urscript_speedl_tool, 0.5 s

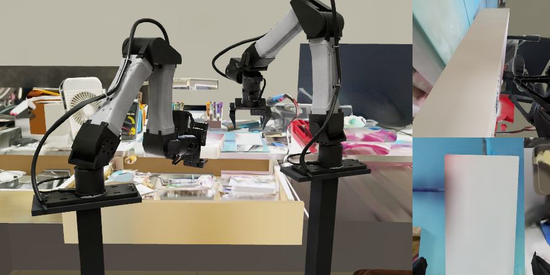R 146 281 1352, 2 93 36, 100 -1 -4, 90. L 1 324 1256, 50 20 84, 10 -98 18, 92. Camera 354, 0 23 97, 100 0 0

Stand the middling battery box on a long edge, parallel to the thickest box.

speedl(in_tool([-0.017, -0.002, 0.037, 0.00, 0.01, 0.01]), a=5) # right
rq_move(0) # right
speedl(in_tool([0.000, 0.033, -0.002, -0.07, 0.00, 0.00]), a=5) # left
rq_move(255) # left
